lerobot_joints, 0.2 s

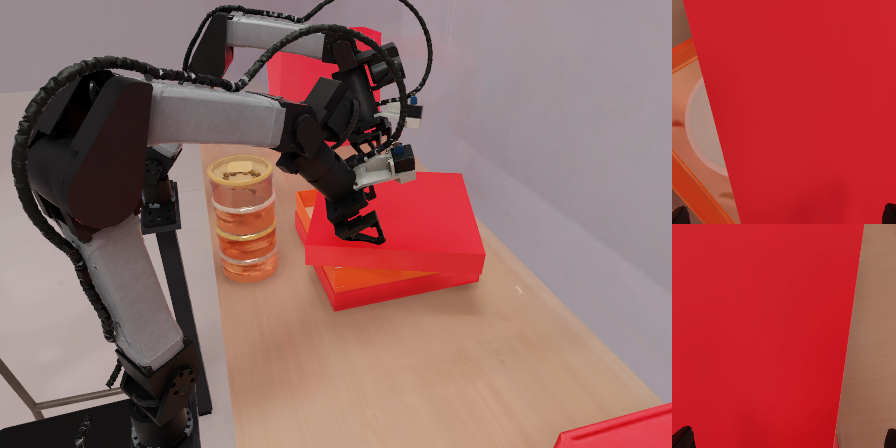R joints 34 84 65 -33 17 45, 350 -135 184, 65 9 -76, -20 -94 -28, 92. L joints -18 124 116 -61 21 10, 458 97 160, 20 -45 -87, -55 -79 27, 92. Camera 92 -737 586, 26 80 -54, 95 -30 1
{"right_j1.pos": 34.0, "right_j2.pos": 84.3, "right_j3.pos": 65.1, "right_j4.pos": -33.0, "right_j5.pos": 16.9, "right_j6.pos": 45.4, "right_grip.pos": 99, "left_j1.pos": -18.1, "left_j2.pos": 124.3, "left_j3.pos": 116.4, "left_j4.pos": -61.4, "left_j5.pos": 21.3, "left_j6.pos": 9.7, "left_grip.pos": 99}

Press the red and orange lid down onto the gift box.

{"right_j1.pos": 33.9, "right_j2.pos": 85.8, "right_j3.pos": 63.7, "right_j4.pos": -29.7, "right_j5.pos": 17.3, "right_j6.pos": 46.8, "right_grip.pos": 100, "left_j1.pos": -18.1, "left_j2.pos": 124.3, "left_j3.pos": 116.4, "left_j4.pos": -61.4, "left_j5.pos": 21.3, "left_j6.pos": 9.7, "left_grip.pos": 100}
